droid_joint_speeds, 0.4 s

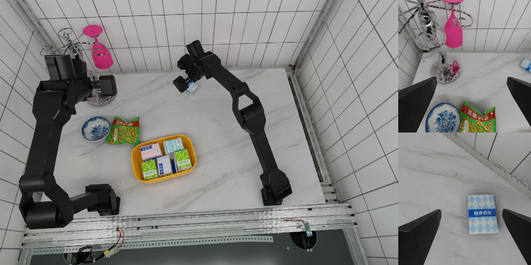R joints 26 142 127 -41 -10 -14, 538 -3 90, 43 40 -81, 69 -73 0, 76. L joints 0 69 74 -43 -1 0, 351 306 306, 79 1 -62, 1 -100 -1, 86. Camera -169 -16 893, 47 -3 -88, -6 -100 0

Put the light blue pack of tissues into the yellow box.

[-0.08, 0.13, 0.06, 0.11, -0.09, -0.11, 0.11, 0.00, 0.00, 0.00, 0.00, 0.00, 0.00, 0.00]
